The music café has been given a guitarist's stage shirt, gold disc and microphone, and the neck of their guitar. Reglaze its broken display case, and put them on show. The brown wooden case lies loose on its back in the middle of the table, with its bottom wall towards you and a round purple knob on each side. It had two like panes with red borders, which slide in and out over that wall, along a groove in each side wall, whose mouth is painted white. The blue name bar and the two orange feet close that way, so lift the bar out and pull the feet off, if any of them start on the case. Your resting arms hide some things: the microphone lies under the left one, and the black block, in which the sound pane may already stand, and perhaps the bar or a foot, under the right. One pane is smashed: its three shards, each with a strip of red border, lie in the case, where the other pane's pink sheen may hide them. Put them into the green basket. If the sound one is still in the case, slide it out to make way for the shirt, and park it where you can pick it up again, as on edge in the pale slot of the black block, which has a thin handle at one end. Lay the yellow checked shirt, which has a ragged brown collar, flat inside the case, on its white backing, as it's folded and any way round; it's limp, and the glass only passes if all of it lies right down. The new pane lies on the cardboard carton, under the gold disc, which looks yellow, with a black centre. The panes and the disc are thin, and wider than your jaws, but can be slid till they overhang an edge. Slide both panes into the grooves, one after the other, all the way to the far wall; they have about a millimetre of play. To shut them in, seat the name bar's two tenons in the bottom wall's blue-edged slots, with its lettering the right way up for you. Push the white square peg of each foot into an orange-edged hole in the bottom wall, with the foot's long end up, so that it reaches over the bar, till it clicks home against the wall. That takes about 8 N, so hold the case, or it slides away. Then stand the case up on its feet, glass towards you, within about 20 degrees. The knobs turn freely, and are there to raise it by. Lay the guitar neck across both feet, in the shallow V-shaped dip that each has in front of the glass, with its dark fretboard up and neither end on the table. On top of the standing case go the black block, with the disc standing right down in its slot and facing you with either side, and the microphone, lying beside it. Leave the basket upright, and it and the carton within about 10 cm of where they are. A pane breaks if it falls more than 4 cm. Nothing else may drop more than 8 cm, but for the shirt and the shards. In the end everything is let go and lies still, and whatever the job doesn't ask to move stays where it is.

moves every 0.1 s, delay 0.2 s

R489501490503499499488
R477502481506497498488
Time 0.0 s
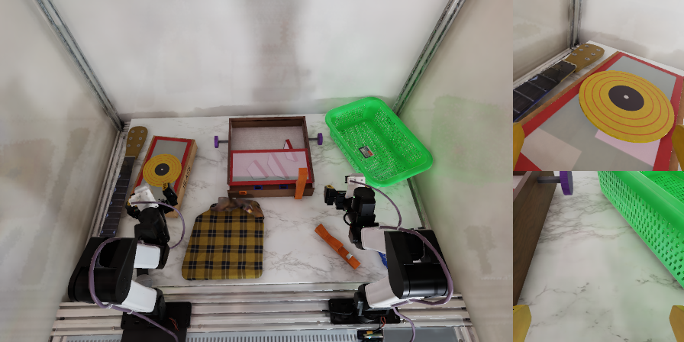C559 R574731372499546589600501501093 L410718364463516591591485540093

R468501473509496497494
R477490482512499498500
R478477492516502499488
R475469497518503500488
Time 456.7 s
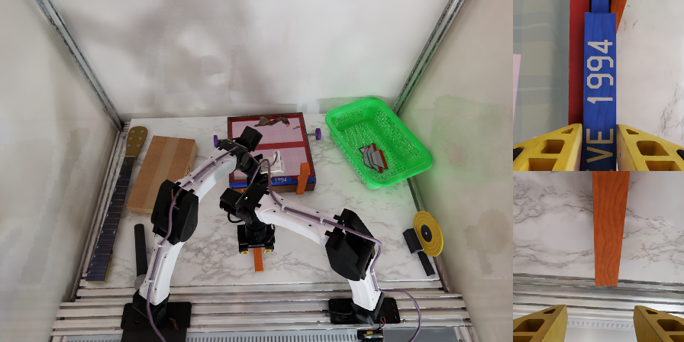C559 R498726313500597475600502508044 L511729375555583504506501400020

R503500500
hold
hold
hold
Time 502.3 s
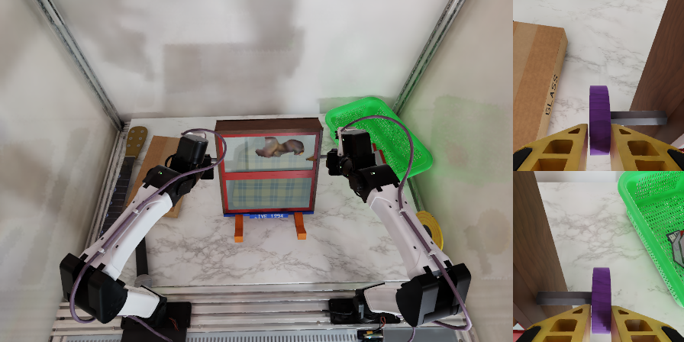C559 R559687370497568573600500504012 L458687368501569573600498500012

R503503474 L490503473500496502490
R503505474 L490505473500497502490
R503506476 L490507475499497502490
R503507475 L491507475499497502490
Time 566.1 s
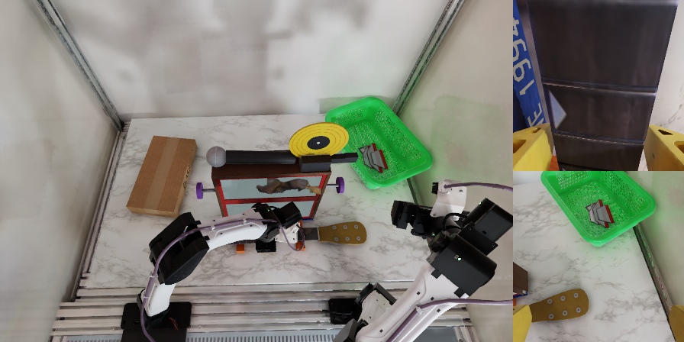C559 R596665321514564575598500481093 L505745331499597522503522403054

L489483490496500505500
L487468486496500506500
L489453484496500505500
L494438483498499502500
L486432479500500500500
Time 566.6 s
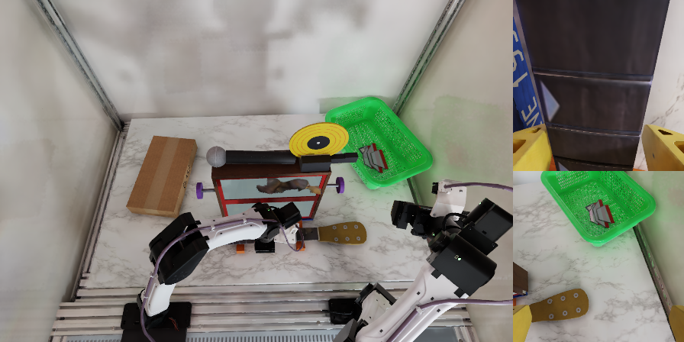C559 R596665321514564575598500481093 L504744330496598521502521402054

L476432475500500498500
L462436473500499498500
L452444471500499499500
L458464475
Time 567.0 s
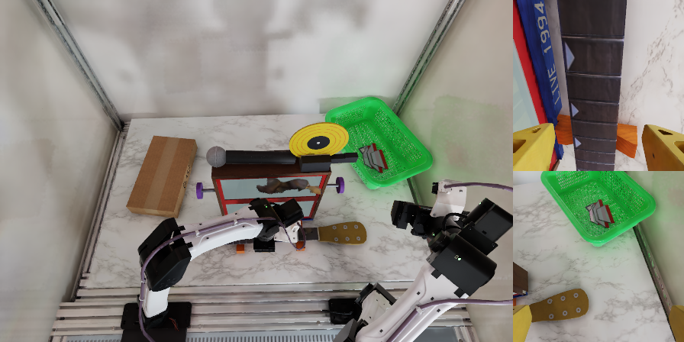C559 R596665321514564575598500481093 L503729326499598522502522403054

L471478482498499503500
L483488489498499503500
L487492491497499504500
L488491491498499503500
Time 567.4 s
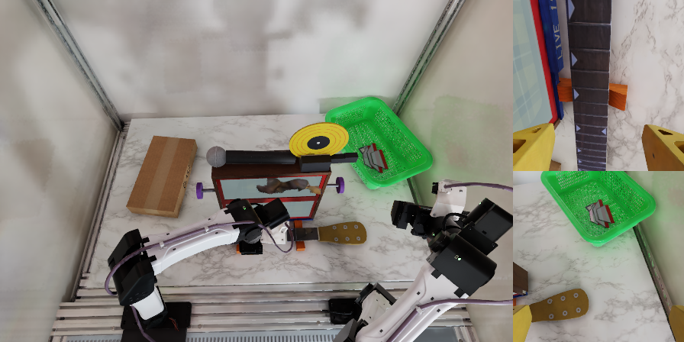C559 R596665321514564575598500481093 L495719322501597524503523403054

L488490492498499503500
L490490493
L493490495
L497491497
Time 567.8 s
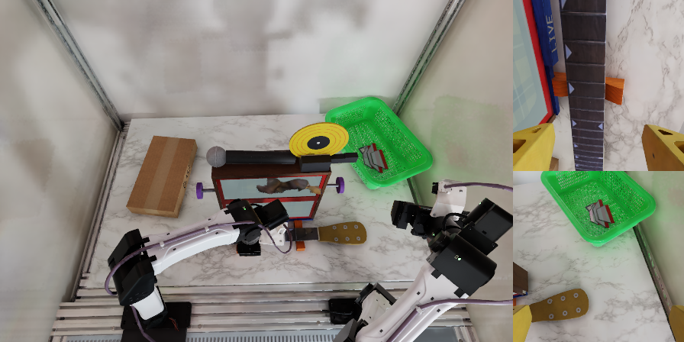C559 R596665321514564575598500481093 L493720321498598522503522402054

L501493499
L503495500
L504497501
L503498501
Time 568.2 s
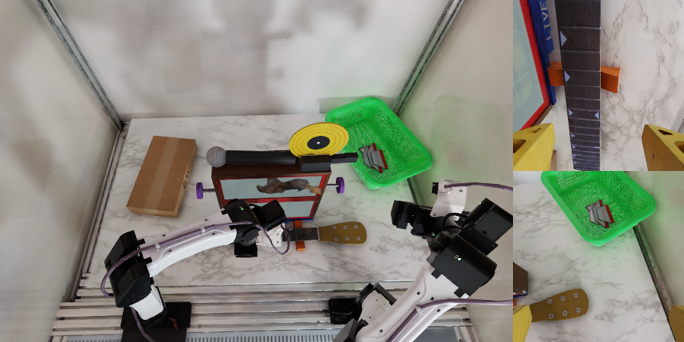C559 R596665321514564575598500481093 L491718319497598521503521402054

L502499501
hold
hold
hold
